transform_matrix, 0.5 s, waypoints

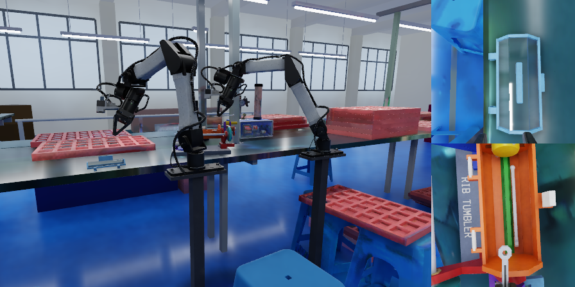R 320 60 187, 11 43 -90, 94 -33 -4, 4. L 244 552 137, -16 51 -85, 98 1 -18, 25. Camera -882 649 288, 89 -42 -18, -43 -90 0
right matrix: 0.309 0.945 0.111 0.320 0.844 -0.326 0.426 0.060 0.439 -0.038 -0.898 0.187; gripper: 0.004
left matrix: 0.083 0.984 -0.160 0.244 0.860 0.011 0.510 0.552 0.503 -0.180 -0.845 0.137; gripper: 0.025

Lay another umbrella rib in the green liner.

right matrix: 0.242 0.957 0.157 0.345 0.817 -0.289 0.499 0.145 0.523 0.007 -0.852 0.155; gripper: 0.000
left matrix: 0.083 0.984 -0.159 0.244 0.859 0.010 0.511 0.552 0.505 -0.179 -0.845 0.137; gripper: 0.024
